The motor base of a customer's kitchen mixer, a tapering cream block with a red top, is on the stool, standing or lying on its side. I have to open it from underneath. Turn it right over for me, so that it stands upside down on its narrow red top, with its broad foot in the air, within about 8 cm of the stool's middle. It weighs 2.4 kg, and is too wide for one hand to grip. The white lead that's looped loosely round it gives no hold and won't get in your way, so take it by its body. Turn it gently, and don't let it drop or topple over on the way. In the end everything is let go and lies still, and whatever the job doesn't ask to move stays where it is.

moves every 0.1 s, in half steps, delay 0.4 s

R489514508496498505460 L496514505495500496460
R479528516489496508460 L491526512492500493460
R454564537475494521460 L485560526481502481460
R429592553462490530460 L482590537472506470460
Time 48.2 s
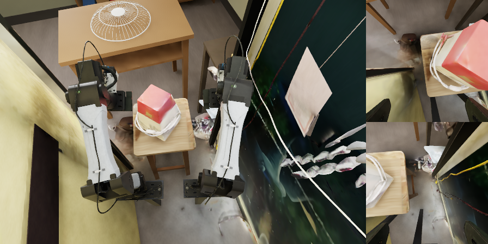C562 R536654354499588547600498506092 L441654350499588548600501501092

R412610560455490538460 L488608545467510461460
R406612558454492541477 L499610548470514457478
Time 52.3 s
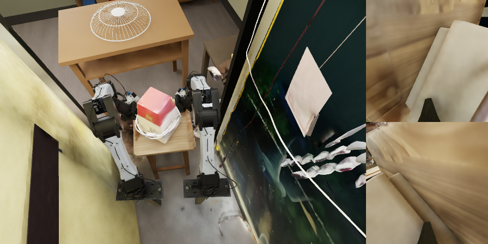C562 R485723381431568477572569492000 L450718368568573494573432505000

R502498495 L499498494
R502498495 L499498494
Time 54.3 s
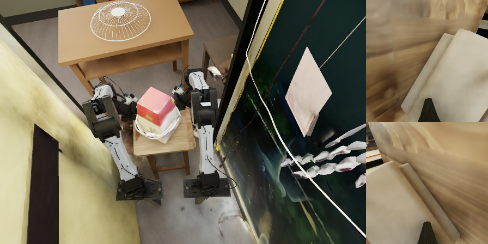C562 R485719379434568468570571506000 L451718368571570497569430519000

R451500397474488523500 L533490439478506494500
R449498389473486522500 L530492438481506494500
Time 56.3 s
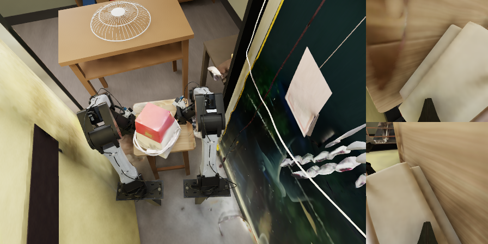C562 R484719360421555473555583510000 L450716346567573485573440532000

R459496399474482507500 L520504473490506499500
R462496409477484508500 L520504473490506499500
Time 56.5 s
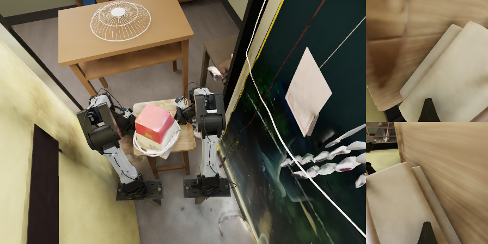C562 R484719360421555474554583511000 L450716345566573485573440532000

R464496413477484508500 L519504476490506499500
R462496414476484506500 L520504478490506499500
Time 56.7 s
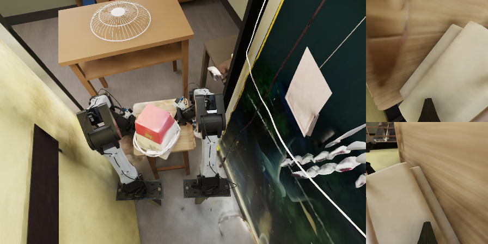C562 R485719359421555474554583511000 L450716345566573485574440532000

R462496414476486506500 L520504478490506499500
R462496414476486506500 L520504478490506499500
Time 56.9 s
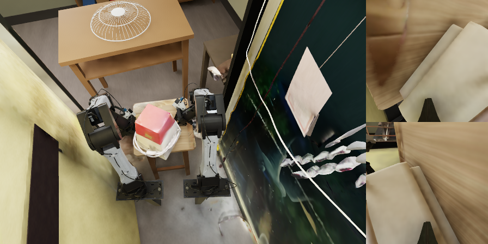C562 R485719359421555474554583512000 L450716345566574485574441532000

R462496414476486506500 L520504478490508499500
R462496414476486506500 L520504478490508499500
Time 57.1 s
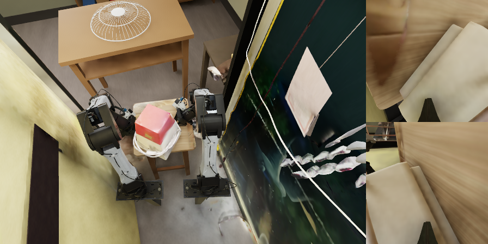C562 R485719359421555474554583512000 L450716345566574485574441532000

R462496414474486507500 L520504478492508498500
R471496429480488504500 L515502481492506498500
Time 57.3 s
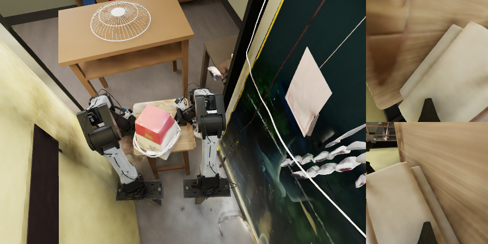C562 R485719359421555474554583512000 L450716345566574485574441533000

R478498448483492502500 L509500484495504498500
R486498466489496501500 L502496487495500498500
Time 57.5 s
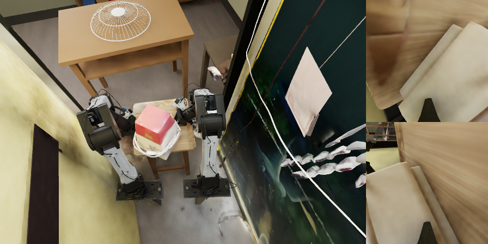C562 R485719359421555474554583513000 L450716345566574485574441533000

R496498484495498498500 L497494490497498499500
R511490494495498498500 L483482498
R524480510498498496500 L473472505
R537474509517500493500 L472470515502500508500
R546476509538500491500 L471478527510500518500
R560466501559502486500 L476478522507498521500
R569448492568504483500 L477470521507494526500
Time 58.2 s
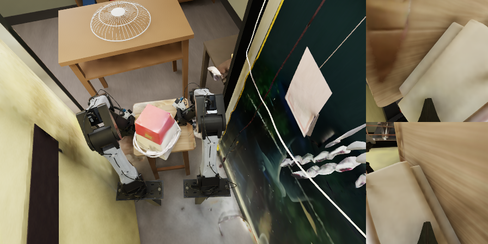C562 R485718358422556472555583511000 L450714343567572483572441535000

R567440481569506485500 L478460523507492526500
R564446472568506488500 L481458524509490525500
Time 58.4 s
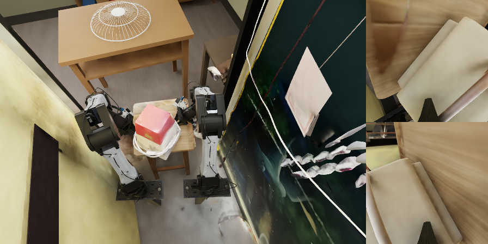C562 R487718358423558472557582512000 L449712344567572484572441536000

R551452461566506491500 L485458519506486519500
R543456454568506495500 L487458514503484519500
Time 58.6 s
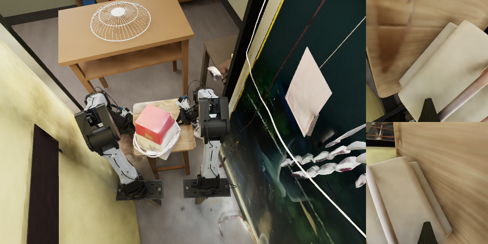C562 R491715358425564483559577523000 L448711345566574485573443538000

R527456449567504502500 L489456513503482514500
R513458445567500507500 L491454512502482512500
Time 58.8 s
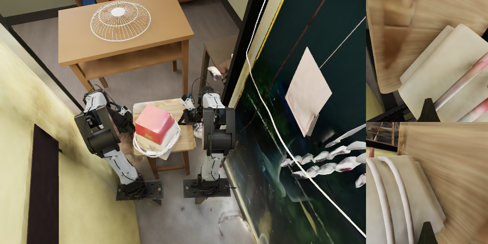C562 R496710357427568497563569536000 L447708346563577488574446539000

R492460440565494515500 L494454510502480508500
R477460437563488520500 L496454509503478505500
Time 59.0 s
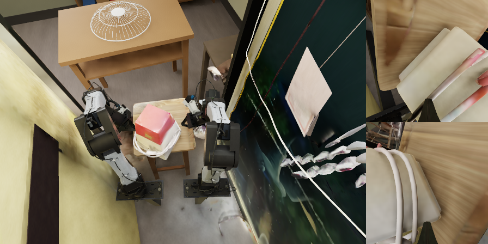C562 R500706354428569511565560546000 L447706347561579490574448542000

R464462433561480528500 L498452508504478500500
R457462430558476532500 L499452507505476497500
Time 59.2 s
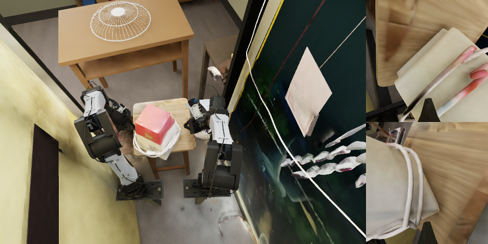C562 R502703350429566525567550555000 L447703347560580492573449546000

R451464427553468535500 L498454508505476497500
R448462421550462537500 L498456505505476497500
